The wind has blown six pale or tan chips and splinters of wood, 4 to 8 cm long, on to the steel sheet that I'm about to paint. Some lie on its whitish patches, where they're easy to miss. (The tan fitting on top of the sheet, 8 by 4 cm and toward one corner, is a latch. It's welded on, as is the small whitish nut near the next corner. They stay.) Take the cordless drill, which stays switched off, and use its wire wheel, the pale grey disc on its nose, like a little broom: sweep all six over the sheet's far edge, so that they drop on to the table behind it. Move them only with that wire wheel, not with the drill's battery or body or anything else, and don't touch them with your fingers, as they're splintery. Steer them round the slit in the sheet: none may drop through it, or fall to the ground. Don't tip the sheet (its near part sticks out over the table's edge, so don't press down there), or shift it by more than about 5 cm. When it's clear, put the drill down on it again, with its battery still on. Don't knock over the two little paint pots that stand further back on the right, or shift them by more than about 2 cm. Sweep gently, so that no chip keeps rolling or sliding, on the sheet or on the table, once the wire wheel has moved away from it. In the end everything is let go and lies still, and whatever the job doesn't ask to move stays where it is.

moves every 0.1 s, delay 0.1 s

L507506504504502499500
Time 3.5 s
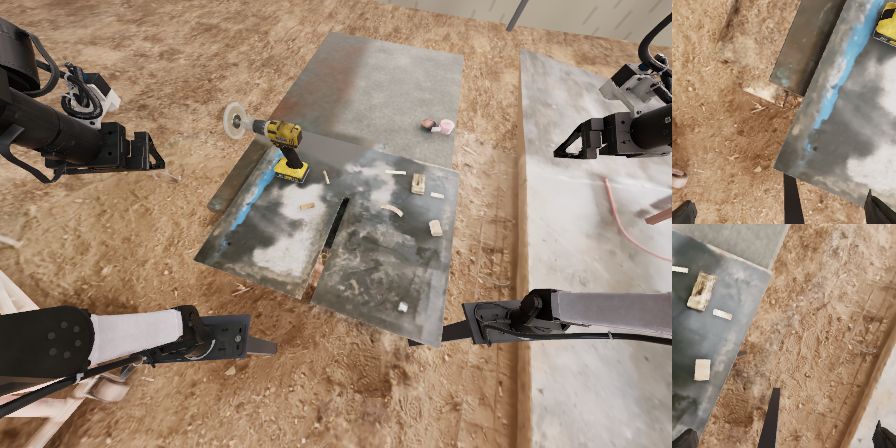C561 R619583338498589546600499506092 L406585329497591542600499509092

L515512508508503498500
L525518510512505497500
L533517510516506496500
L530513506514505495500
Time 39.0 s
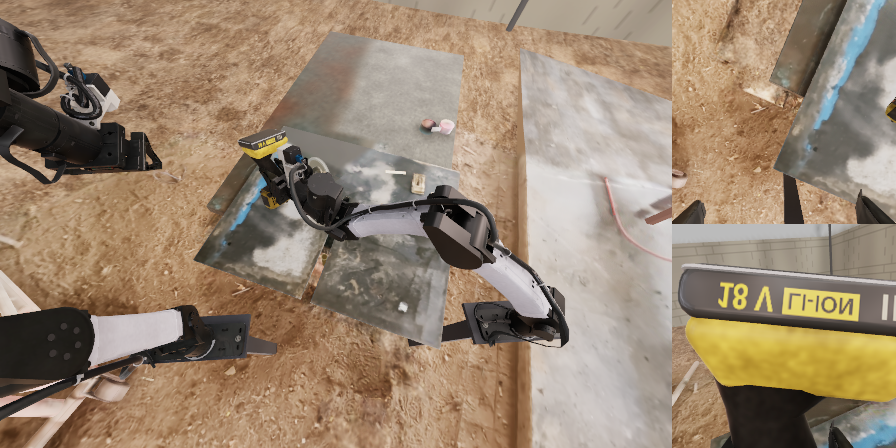C561 R456615360426490567566512574043 L406585329497590543600499509082

R522544527489500494490
R527544535488501494490
R532542541486502495490
R537541542484497495490
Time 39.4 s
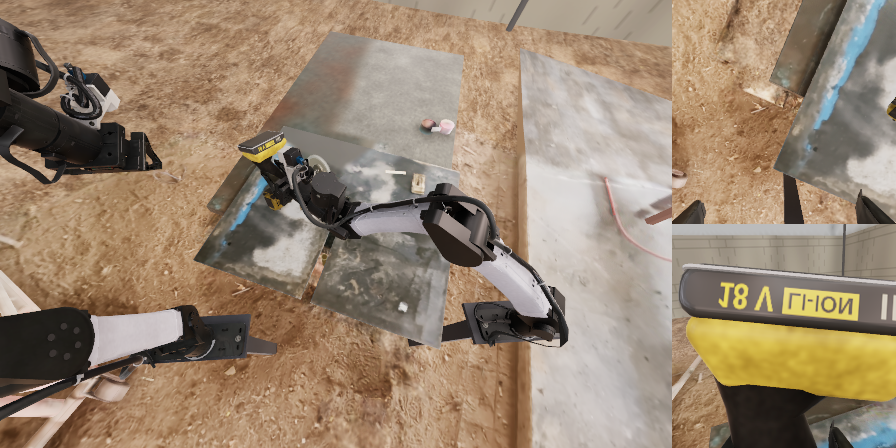C561 R457617362422491562562506578043 L406585329497590543600499509082

R539539539483492494490
R543538533483486493490
R546536527483481493490
R548534525483482494490
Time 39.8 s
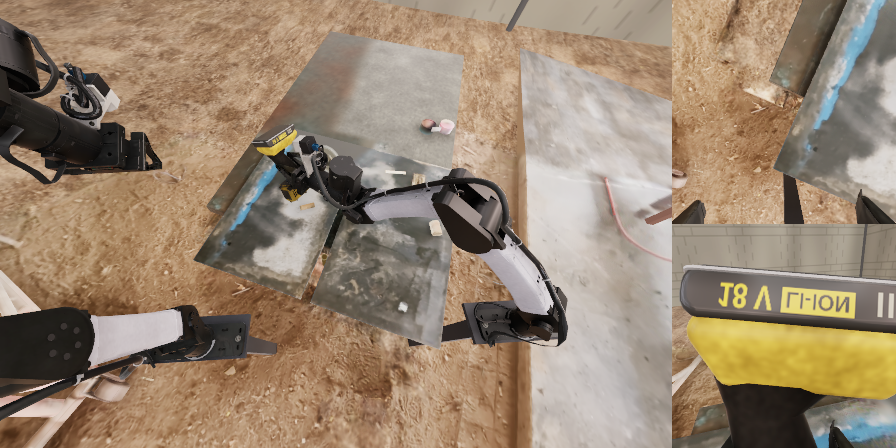C561 R467619370414497551551504586044 L406585329497590543600499509082

R548533525483484494490
R540531520483489495490
R536530525483495496490
R533529531483501497490
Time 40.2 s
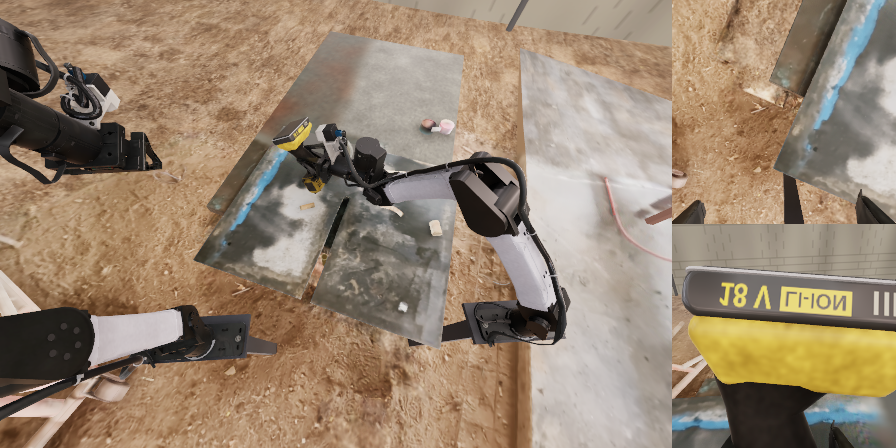C561 R478621378408500539539503592044 L406585329497590543600499509082

R533528536483504498490
R535526544483505498490
R538525552483505499490
R533525546484506499490
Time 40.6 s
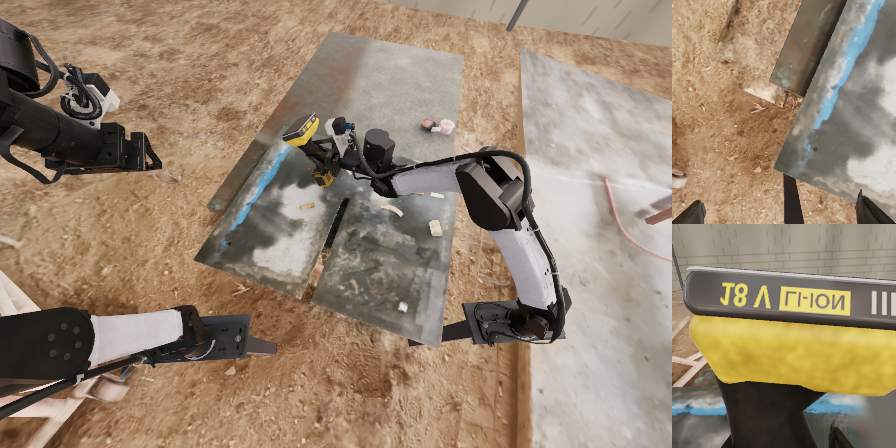C561 R484621384407502537537505593044 L406585329497590543600499509082

R530525545486506500490
R525526541488505500490
R519524535488502500490
R518521532488501499490
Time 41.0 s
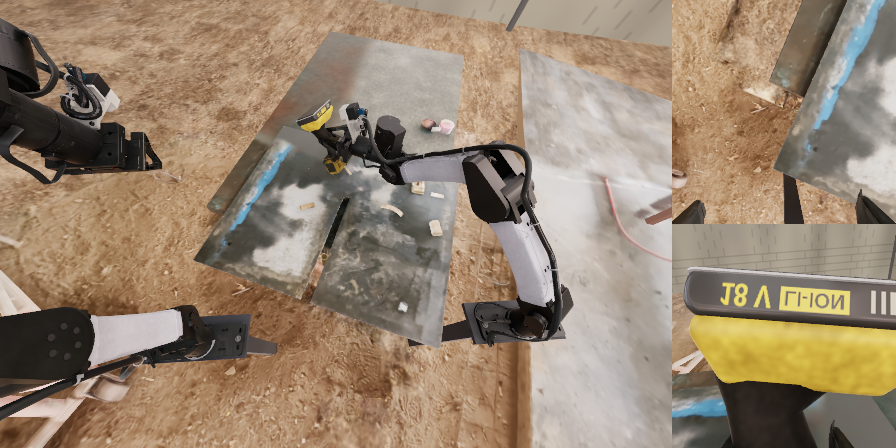C561 R491620396409502542542506590044 L406585329497590543600499509082

R518499528488501499490
R518477526489501500490
R517455524491501501490
R514427521498501504490
